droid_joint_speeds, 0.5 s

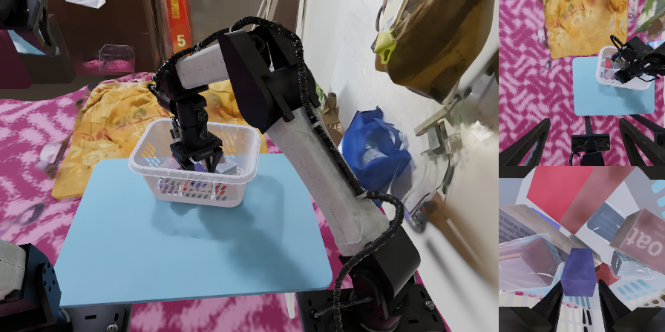R joints 36 146 118 -70 -2 3, 359 34 68, -15 -6 -99, 53 -85 -2, 49. L joints 11 78 97 -85 6 12, 273 266 404, 43 -3 -90, -3 -100 1, 93. Camera -166 -11 576, 73 -10 -67, -9 -99 5

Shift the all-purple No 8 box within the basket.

[-0.01, -0.01, -0.01, 0.01, -0.01, -0.01, 0.58, 0.00, 0.00, 0.00, 0.00, 0.00, 0.00, 0.01]
